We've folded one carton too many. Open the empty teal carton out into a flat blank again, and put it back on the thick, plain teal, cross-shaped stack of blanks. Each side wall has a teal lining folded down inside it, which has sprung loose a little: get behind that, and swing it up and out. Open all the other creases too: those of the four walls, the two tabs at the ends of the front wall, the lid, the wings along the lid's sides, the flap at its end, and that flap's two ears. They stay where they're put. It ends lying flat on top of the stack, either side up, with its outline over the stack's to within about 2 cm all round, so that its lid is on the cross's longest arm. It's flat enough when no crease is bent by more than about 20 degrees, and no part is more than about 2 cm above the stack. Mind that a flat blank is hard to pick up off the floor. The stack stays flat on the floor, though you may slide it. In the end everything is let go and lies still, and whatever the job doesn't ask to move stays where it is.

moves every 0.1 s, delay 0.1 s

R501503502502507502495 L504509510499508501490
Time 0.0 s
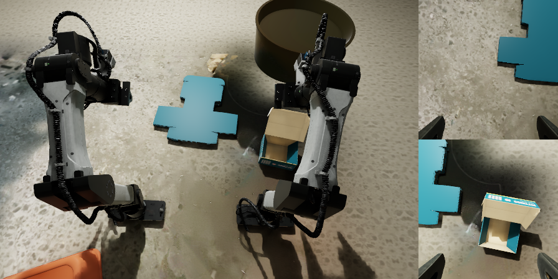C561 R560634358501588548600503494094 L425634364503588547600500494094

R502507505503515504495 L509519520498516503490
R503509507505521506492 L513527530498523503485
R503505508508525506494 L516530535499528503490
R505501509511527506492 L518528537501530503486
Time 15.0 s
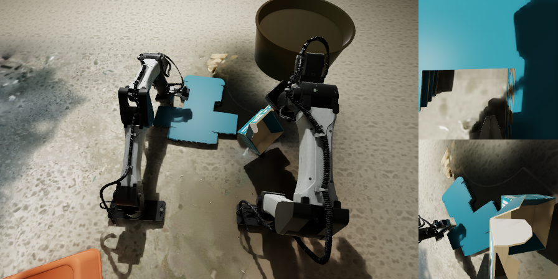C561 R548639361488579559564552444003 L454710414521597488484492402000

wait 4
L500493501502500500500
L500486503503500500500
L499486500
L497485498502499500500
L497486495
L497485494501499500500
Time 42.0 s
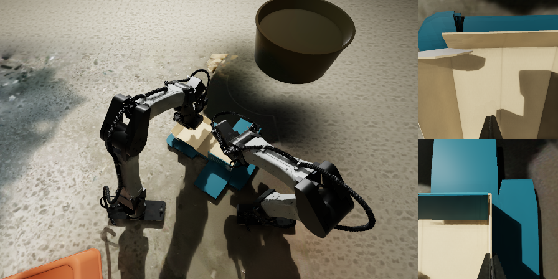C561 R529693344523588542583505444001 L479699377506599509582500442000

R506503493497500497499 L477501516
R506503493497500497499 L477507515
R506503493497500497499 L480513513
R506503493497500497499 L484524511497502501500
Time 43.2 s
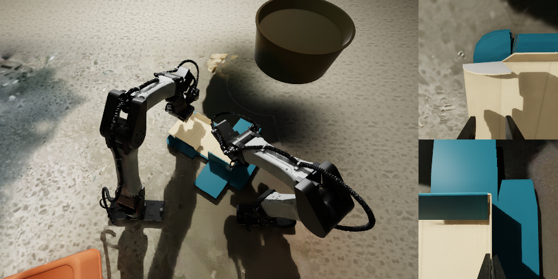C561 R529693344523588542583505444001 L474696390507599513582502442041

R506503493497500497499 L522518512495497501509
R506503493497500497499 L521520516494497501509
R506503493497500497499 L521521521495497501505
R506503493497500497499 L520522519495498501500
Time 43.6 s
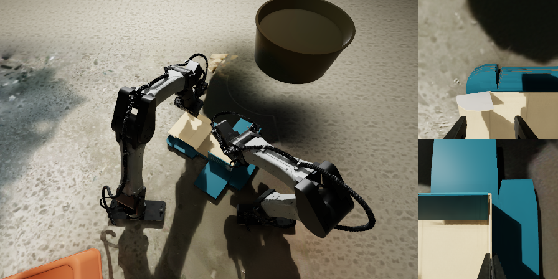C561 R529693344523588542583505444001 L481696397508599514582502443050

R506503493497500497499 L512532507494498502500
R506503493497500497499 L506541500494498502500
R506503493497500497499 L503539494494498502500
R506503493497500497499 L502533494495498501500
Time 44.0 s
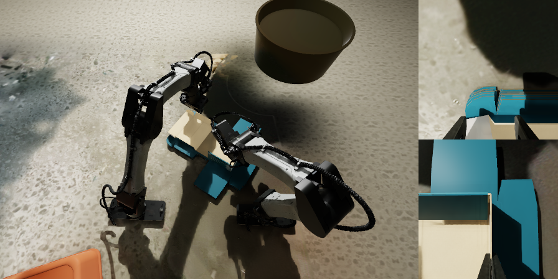C561 R529693344523588542583505444001 L484699401508599513582501443050

R506503493496500497499 L497519486494498502500
R506503493497500497499 L493506479494498502500
R506503493497500497499 L491503477494498502500
R506503493497500497499 L484504465493498503500
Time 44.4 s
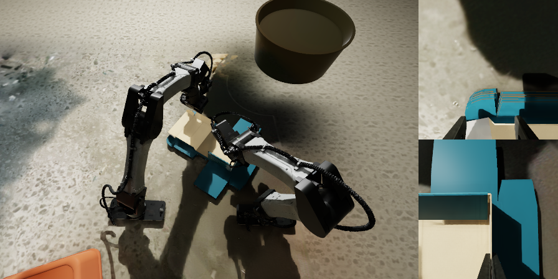C561 R529693344523588542583505444001 L484699400508599514582501443050

R506503493497500497499 L478507457492498503500
R506503493496500497499 L474509452493499503500
R506503494497502498499 L479512458491499503500
R505503494498504498499 L477515456490499503500
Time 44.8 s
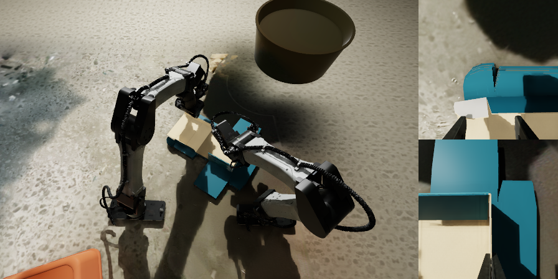C561 R529693344523588542585503447001 L479697391506599512582502443050

R505503494498503499499 L478511462494499502500
R505503494498503499499 L475507459496499501500
R504503495497503499499 L484502475
R504503494497502499499 L485503477
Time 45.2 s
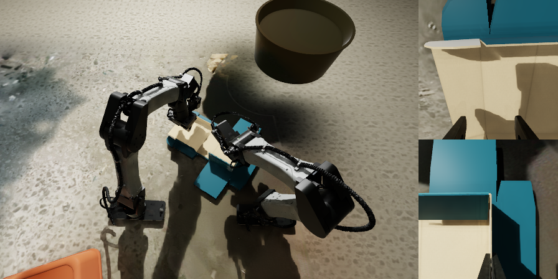C561 R529693344524588542584503446001 L470699376501600503583501444050

R504503495497502499499 L483507474500500499500
R504503495497502499499 L481510469
R504503495497502499499 L483509473
R504503494497502499499 L486510477
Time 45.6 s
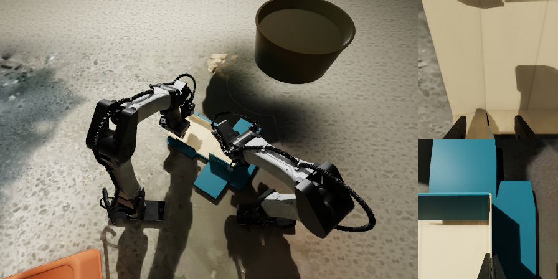C561 R529693344524588542584503446001 L465699368501600502583501444050

R503503494497502499499 L491520484
R503503495497502499499 L495529491
R503503495497502499499 L499526498
R503503495498502499499 L501519502
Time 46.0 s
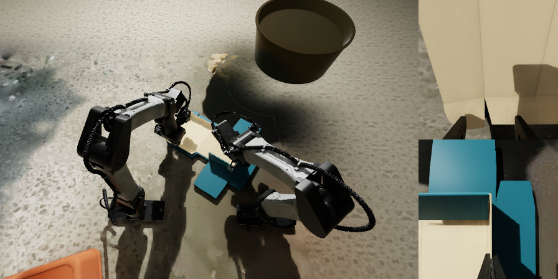C561 R530693344524588542584503446001 L461702362501600503582501443050

R503503495498502499499 L505499506500499498500
R503503495497502499499 L508484507498499497500
R503503495497502499499 L508485507498499497500
R504501495498502499499 L516491499493500492489
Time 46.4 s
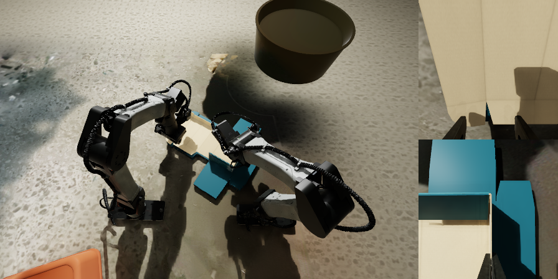C561 R530693344524588542584503445001 L462700365503600506582501443050

R505500495498502499499 L522503486485500488489
R505498494497501499499 L529507480481500483484
R506497494497501499499 L535509481479500480490
R506497494497501499499 L537509480478501478485
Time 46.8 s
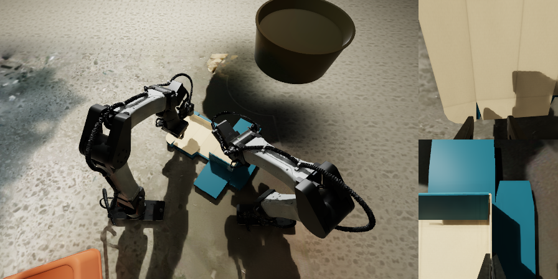C561 R530693344524588541583503445001 L468697365512599500582490443032

R504497495 L538508480478501478490
R501498496 L537506481478501477485
R499499497 L536506480478500477490
R498499498 L537507477479500477492
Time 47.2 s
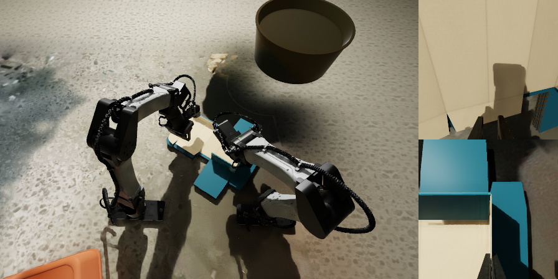C561 R532693343527588540583501444001 L477698362529594484577467445013

R497499498 L537508475481500479500
R497499498 L535508475483500481500
R497499498 L528509479486500485500
R496499498 L526512479487500487495
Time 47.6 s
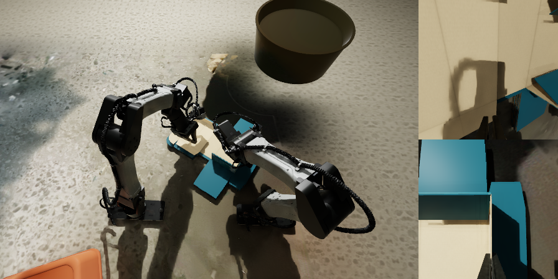C561 R532693343527588540582500443001 L486697358545585473569448450005

R496499498 L523515480487499488495
R497499499 L521516481487499489500
R497499499 L518515483488498490500
R496499499 L517514484489498491500
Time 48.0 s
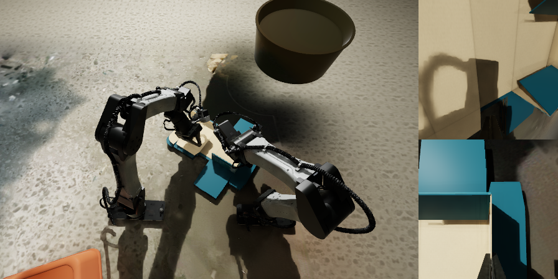C561 R532693343527588539582500443001 L489698355550581468565441452000

R496500499 L516513484490498492500
R496500500 L516513484489499492500
R496500500 L516514485489499492500
R496500500 L512513486490498493500
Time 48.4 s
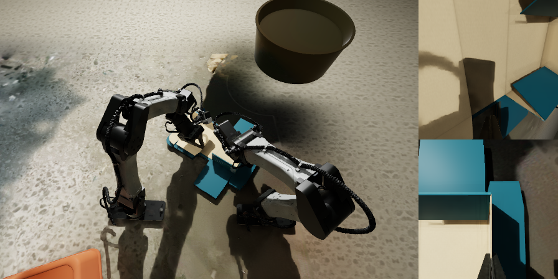C561 R532693343527588539582500443001 L492699353554577466562437454000

R496499500 L510513487491498495500
R496499500 L508511488491498496500
R497499500 L508510490492499496500
R497499501 L507510490492499496500
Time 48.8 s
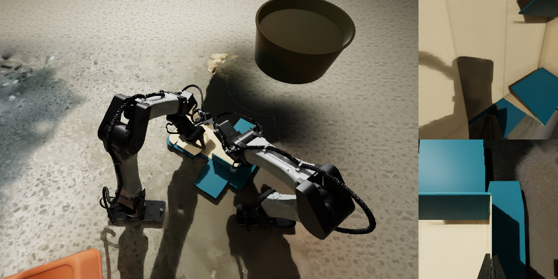C561 R532693343527588539582500443001 L493699352555576465561435455000

R497499501 L507510490492499496500
R497499501 L505509490493499497500
R498499502 L504505493495499498500
R499499502 L502501497
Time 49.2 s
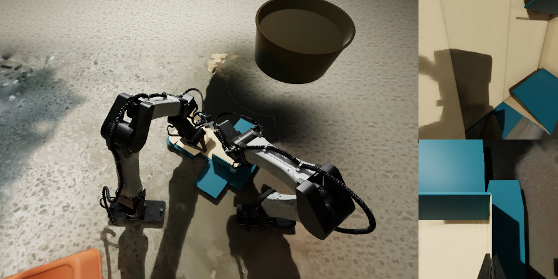C561 R532693342527588539582500443001 L494702350557572461560431459000

R498500502
R498499502
R498499502
R499500502
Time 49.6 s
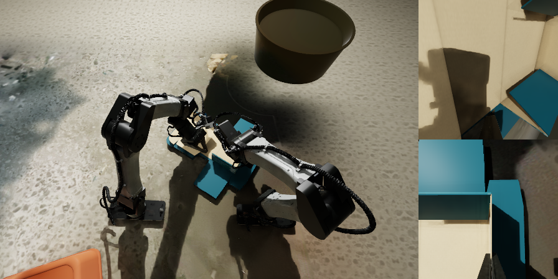C561 R532693342527588538582500443001 L495702350558571461559430461000

R499500502
R499499502
R498500502
R498500502
R498499502
R499499502
R499499502
R499499502
R499500502
R499499502
R498499502
R498500502
R499500502 L506503497
R499500502 L513506494
R499499502 L517506492
R498500502 L520505493
R499500502 L519502496
R499500502 L518500498502499499500
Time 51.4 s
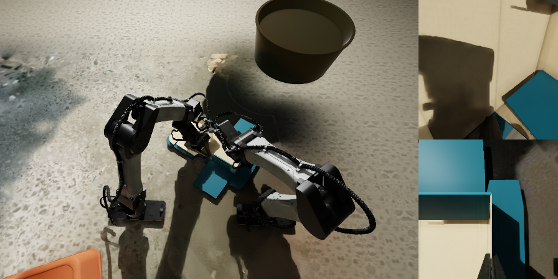C561 R532693342527588538582500443001 L499704345556571458560430461000

R499500502 L513498500503499498500
R498500502 L509497503503498498500
R498500501 L513495506502499498500
L518493509503500498500
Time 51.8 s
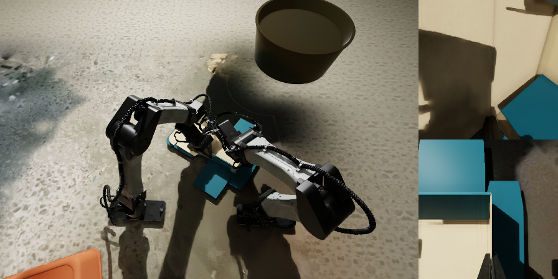C561 R532693342527588539583499444001 L501705344556572459561430463000

L523486513503500498500
L527479517504501497500
L521468516503500497500
L513461510
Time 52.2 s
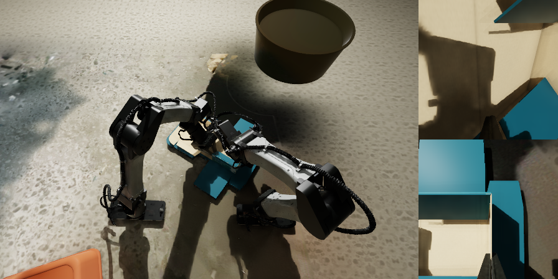C561 R532693342527588539583499444001 L506703347557572460560431461000

L503459495
L497457485
L489462473
L484469465502500497500
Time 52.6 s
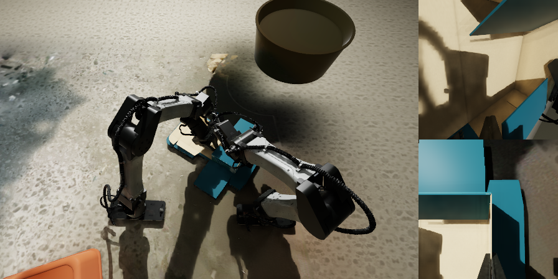C561 R532693342527588538582500443001 L506695347556573461562432461000

L486477466500501497500
L489488468500501496500
L491498470501501495500
L493500473501501495500
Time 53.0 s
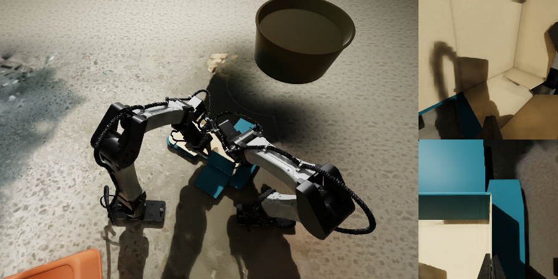C561 R532693342526589538582500443001 L499695338555574460563432462000

L497502480504501497500
L501502489508500497500
L500505491509500499500
L500503496508500499500
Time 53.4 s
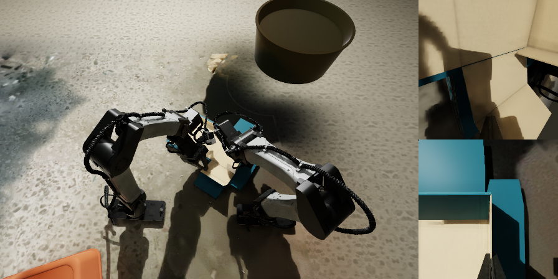C561 R532693342526589538582500443001 L495700329553574458564433462000

L502504502509500500500
L502504505510499501500
L502505505510499501500
L502503505510499501500
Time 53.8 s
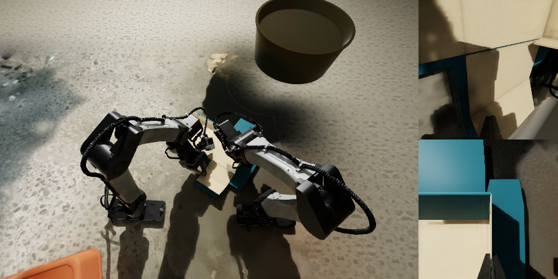C561 R532693342526589538582500443001 L494704325550576459566436461000

L502502507510499501500
L502501507510500501500
L501504506509500502500
L501506505509500502500
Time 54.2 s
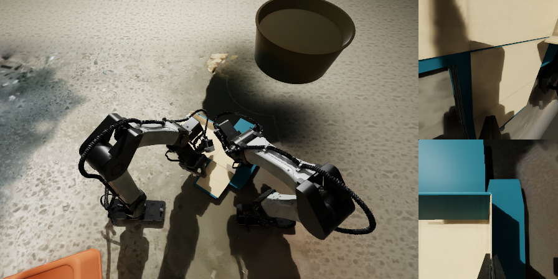C561 R532693342526589538582500443001 L494705325549578461567437459000

L500505505508500502500
L500505505508500502500
L500504505507500502500
L500504505507500502500
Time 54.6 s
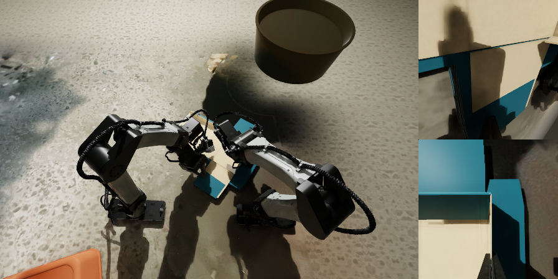C561 R532693342526589538582500443001 L494705325550578462567438459000

L500504505507501502500
L500504505507501502500
L500504505507501502500
L500504505507501502500
L497490522507501502514
L493476538507501502505
L491476552512500507512
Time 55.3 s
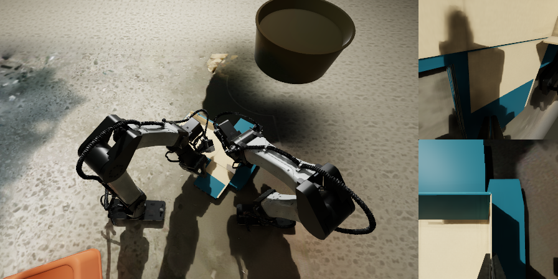C561 R532693342526589538582500443001 L494703327549579464567439458007

L488483557516500512508
L488491537513502513508
L486496535512501515515
L486496540513500516514
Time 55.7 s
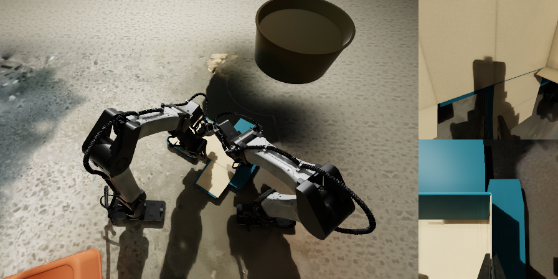C561 R532693342526589538582500443001 L492700341542587474572451452022

L487494545514500515507
L487493550516500515513
L485494551516500515513
L485495548515500514507
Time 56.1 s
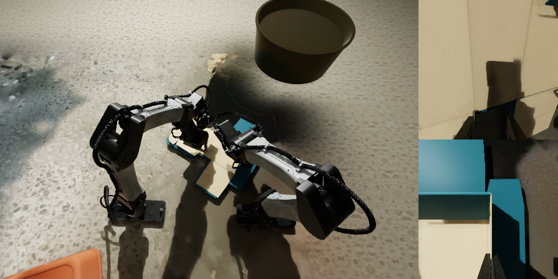C561 R532693342526589538582500443001 L491700353532593484578464448038

L484496549514500514500
L483496551513500513500
L483497554513500513500
L486495541510501510500
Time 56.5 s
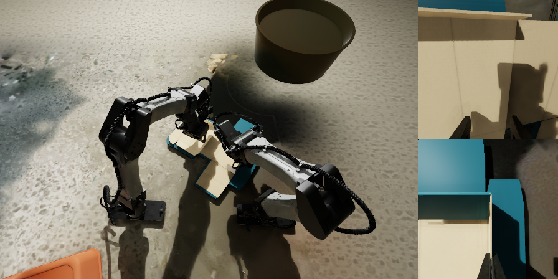C561 R532693342526589538582500443001 L488701366522597494581479446041

L486495540511501511509
L486495542511502512509
L486495548512501513505
L489497547511501510500
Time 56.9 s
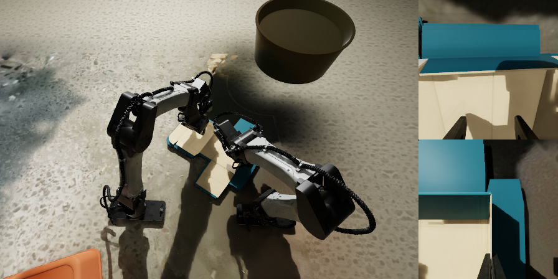C561 R532693342526589538582500443001 L486703376514599501583489445050

L493498542508501508500
L495496530506501505500
L500494527505501504500
L502492525504500503500
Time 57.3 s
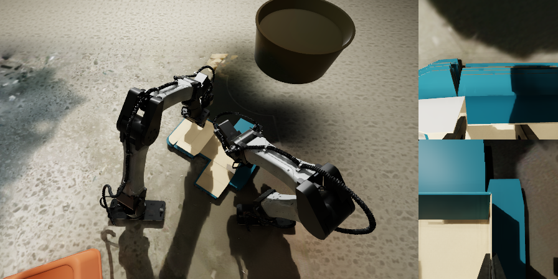C561 R532693342526589538582500443001 L486705386509599506583496444050

L503492524504500503500
L502493521504500503500
L500494518503500503500
L501494518504500503500
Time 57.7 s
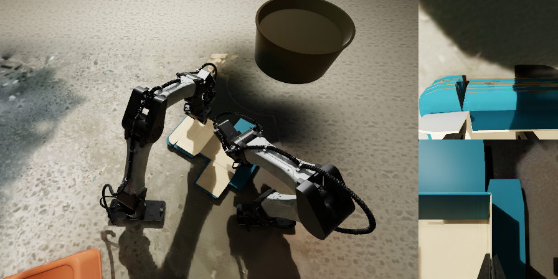C561 R532693342526589538582500443001 L488705390508600505583496444050

L501497518505500502500
L501500518505500502500
L501502518505500502500
L502505519506500502500
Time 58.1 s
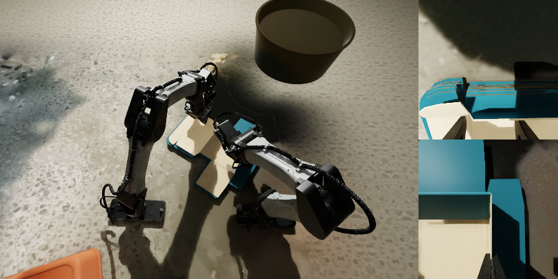C561 R532693342526589538582500443001 L488705391507600503583496444050

L502505519506500501500
L502505519506500501500
L502505519506500501500
L502505519507500501500
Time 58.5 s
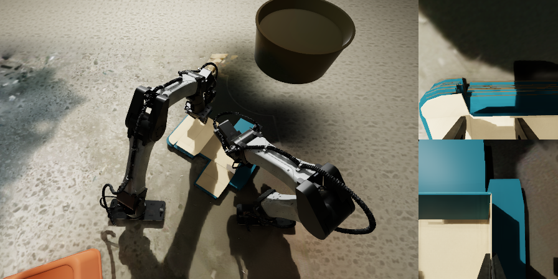C561 R532693342526589538582500443001 L488705391507600503583496444050

L502505519507500501500
L502505519507500501500
L502505519507500501500
L502505519507500501500
L502505519507500501500
L502505519507500501500
L502505519507500501500
L500498515510500499500
L499491511513500497500
L499487512518500494500
L500482514521500492500
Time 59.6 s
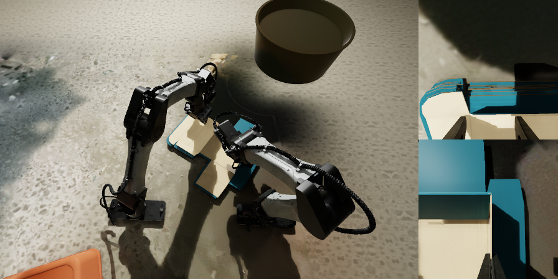C561 R532693342526589538582500443001 L488705391509599507583496444050

L503484519518500494500
L505486524513500496500
L505491525510500498500
L505494524510500498500
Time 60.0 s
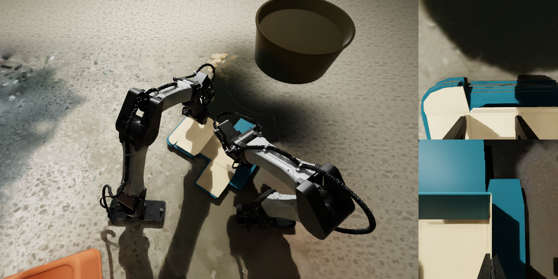C561 R532693342526589538582500443001 L488705390513598514582497444050

L505497525510500498500
L504497523509500498500
L502500521509499499500
L502502519508500499500
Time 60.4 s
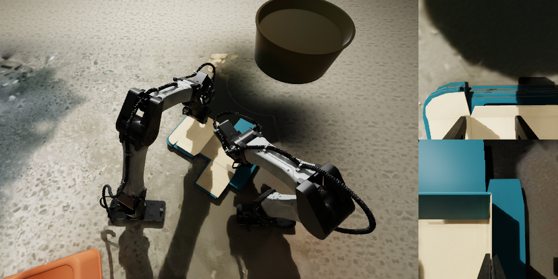C561 R532693342526589538582500443001 L489704392514598516582497443050

L501505517508499499500
L499506515507500500500
L499506514506499500500
L499505514506499500500
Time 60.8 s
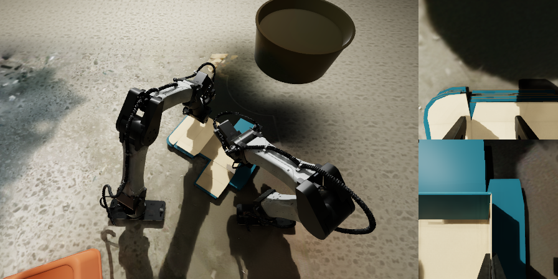C561 R532693342526589538582500443001 L489705393515597518582498443050

L499505514506500500500
L499505514506499500500
L499505514506500500500
L499505514506499500500
L499505514506499500500
L499505514506499500500
L500497513503500502500
L500489513501500503500
L501491514501500503500
L502493515502500503500
L500500512503500502500
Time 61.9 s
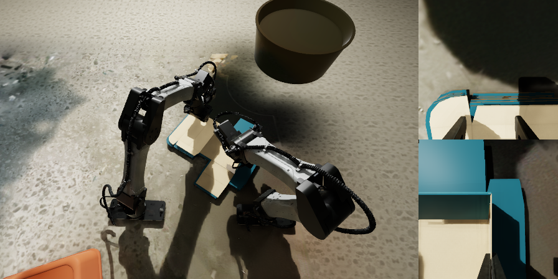C561 R532693342526589538582500443001 L490704394514598517582497443050

L499506510503500502500
L499506509503500502500
L499506509503500502500
L498494507503500502500
L498482504503500502500
L504481496497500497490
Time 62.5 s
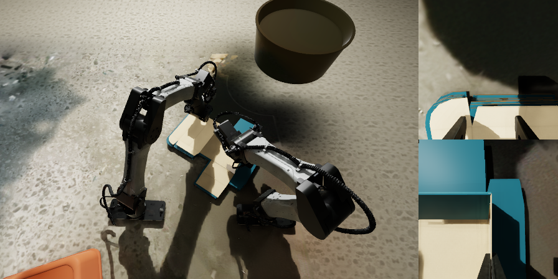C561 R532693342526589538582500443001 L490705394514598516582497443050

L511481490492501492490
L517481484487501487485
L521483482484501483490
L522486480482501482484
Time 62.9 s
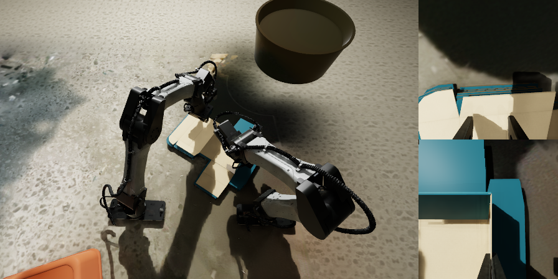C561 R532693342526589538582500443001 L493702390520598507581487443034

L521490479480501481489
L521491479480501481485
L521489481480501481490
L525490482482502481492
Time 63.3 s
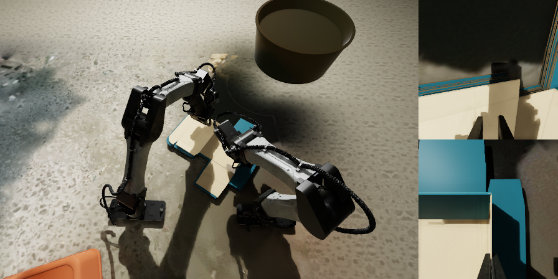C561 R532693342526589538582500443001 L498703383534593487577464448014

L527490483485503482500
L527492483488503484500
L522491487491503487500
L520491491493502489494
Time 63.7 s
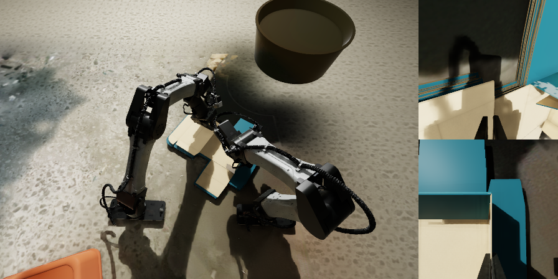C561 R532693342526589538582500443001 L503703377546584472571446455006

L519492491494503490494
L519493492494503490500
L517493493495503491500
L516492495496503491500
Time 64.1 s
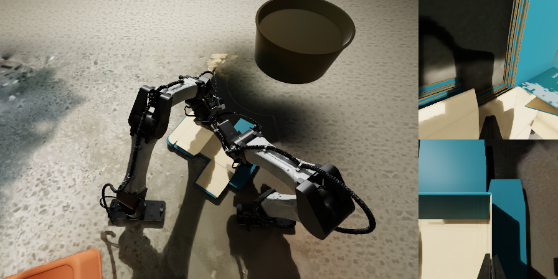C561 R532693342526589538582500443002 L507704374552579466567438458000

L515491496497503492500
L515491496497503492500
L514491497497502492500
L512491499498502494500
